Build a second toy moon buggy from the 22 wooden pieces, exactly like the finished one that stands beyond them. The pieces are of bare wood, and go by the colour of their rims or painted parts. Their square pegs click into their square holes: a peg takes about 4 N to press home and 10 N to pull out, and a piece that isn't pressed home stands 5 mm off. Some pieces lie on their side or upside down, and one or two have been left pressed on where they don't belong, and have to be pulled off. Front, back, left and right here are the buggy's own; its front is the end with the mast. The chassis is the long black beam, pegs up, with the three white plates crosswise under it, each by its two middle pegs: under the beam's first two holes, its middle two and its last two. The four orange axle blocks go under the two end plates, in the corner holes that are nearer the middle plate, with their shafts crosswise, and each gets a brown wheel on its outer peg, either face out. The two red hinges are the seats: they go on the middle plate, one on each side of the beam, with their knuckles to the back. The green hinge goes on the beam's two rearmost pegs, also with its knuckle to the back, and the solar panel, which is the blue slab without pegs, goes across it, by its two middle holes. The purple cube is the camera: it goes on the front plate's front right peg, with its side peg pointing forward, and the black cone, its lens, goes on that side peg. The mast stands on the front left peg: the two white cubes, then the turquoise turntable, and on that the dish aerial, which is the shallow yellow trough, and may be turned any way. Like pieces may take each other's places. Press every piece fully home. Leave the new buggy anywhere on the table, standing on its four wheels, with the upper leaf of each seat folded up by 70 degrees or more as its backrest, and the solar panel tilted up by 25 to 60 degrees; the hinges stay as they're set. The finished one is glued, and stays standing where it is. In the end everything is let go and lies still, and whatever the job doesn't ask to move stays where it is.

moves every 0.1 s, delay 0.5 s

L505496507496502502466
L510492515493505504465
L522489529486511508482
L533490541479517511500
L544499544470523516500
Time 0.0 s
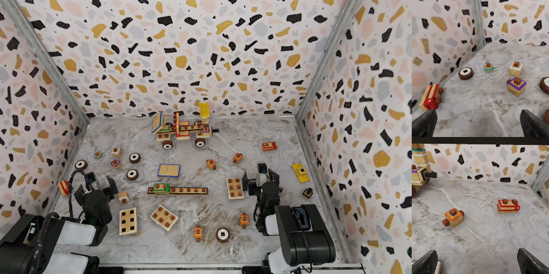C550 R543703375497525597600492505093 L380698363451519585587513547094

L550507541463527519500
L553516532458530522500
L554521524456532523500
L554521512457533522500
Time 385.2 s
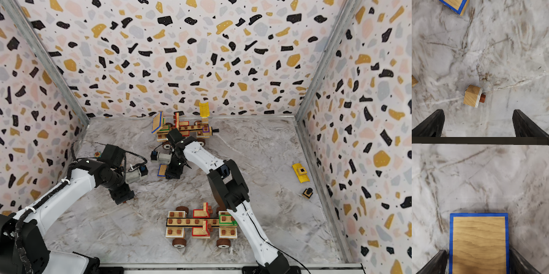C550 R448722388450587504507499600063 L415699354507597524548517414077

R501499499
R501498499
R501498498
R501499498
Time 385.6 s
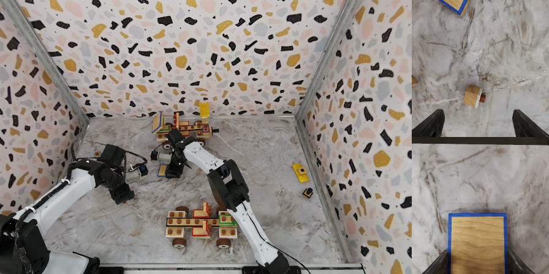C550 R448722388450587504507499600063 L415699354507597524548517414077

R500499498
R500499498
R500499498
R501499498
R501499498
R500499498
R500499498
hold
R500489499
R500478500501500501490
R498457502503500503490
R495436506508500506490
R497416495508507505490
R502405481506515503490
R513412462501526498490
R521431448497533494490
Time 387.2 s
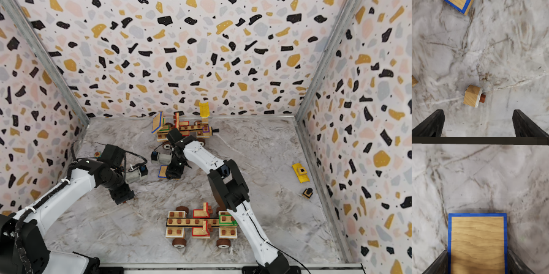C550 R450721385453588500507503600063 L415699354507597524548517414077

R533456442494539491490
R541470445494544490490
R550480449496547491490
R554481453500549493490
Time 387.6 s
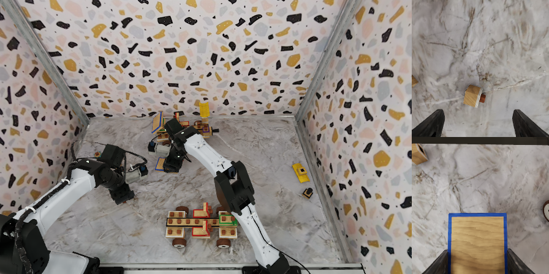C550 R451694380450586509517500599063 L415699354507597524548517414077

R560486456503549496490
R562489460506550498490
R567497466509550500490
R568502470511550502490
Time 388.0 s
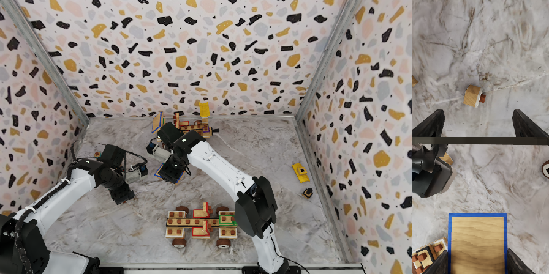C550 R462679355464592516550505586063 L415699354507597524548517414077

R567510477513548504490
R564513483515546505490
R552516493516540506490
R541517500515534506490
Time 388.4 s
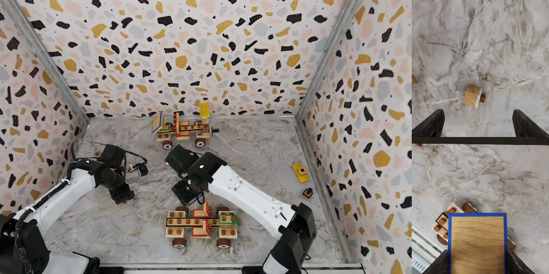C550 R482675334478594527582502558063 L415699354507597524548517414077

R523523508513525504490
R511529513511517503490
R500526515510510502490
R493520517510506502490
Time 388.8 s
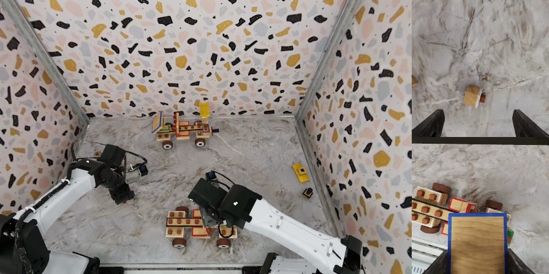C550 R504679321490591541598502521063 L415699354507597524548517414077

R489507517510504503490
R489500517510503503490
R491497516509502502490
R493497515509502501490
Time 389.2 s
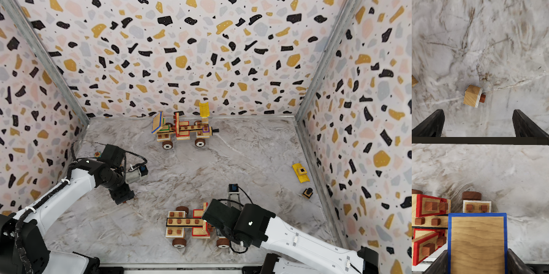C550 R513690319498589545600501502063 L415699354507597524548517414077

R494498514508502500490
R495498514508502500490
R495499512507502500490
R496499509505501500490
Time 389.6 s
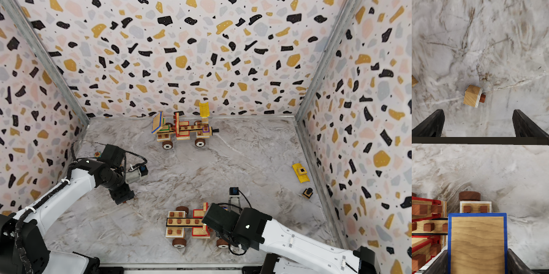C550 R512692319496589546600504500063 L415699354507597524548517414077

R498499506503501500490
R499499503
hold
hold
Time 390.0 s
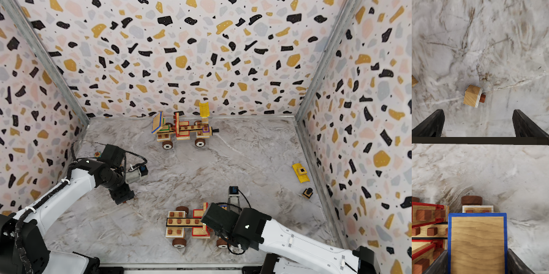C550 R511691322496586550600505499063 L415699354507597524548517414077

hold
hold
R501503501499500498490
R502506503498500497490
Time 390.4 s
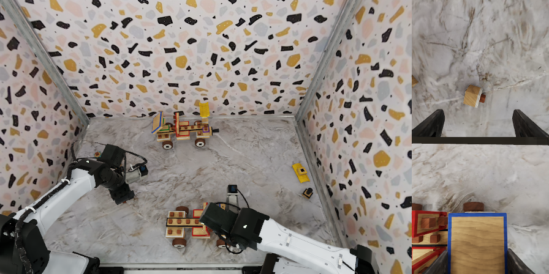C550 R510691323497585553600505499063 L415699354507597524548517414077

R502505502498500497490
R501503501
hold
hold
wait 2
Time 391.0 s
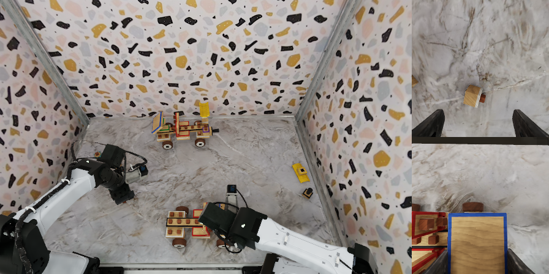C550 R510692324499585552600503498063 L415699354507597524548517414077

R500506500498499497490
R500511500497500494490
R499510499497500494490
R500506499498500497490
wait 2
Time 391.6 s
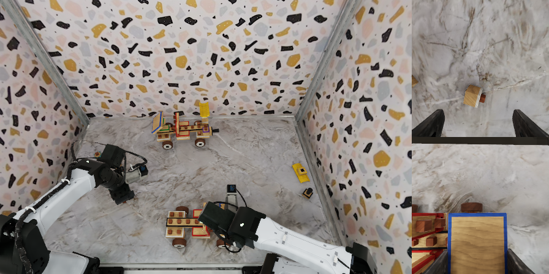C550 R511693324499585552600502499063 L415699354507597524548517414077

R503506495497500499490
R505511492495500498490
R508518487492499496490
R512525482490499495490
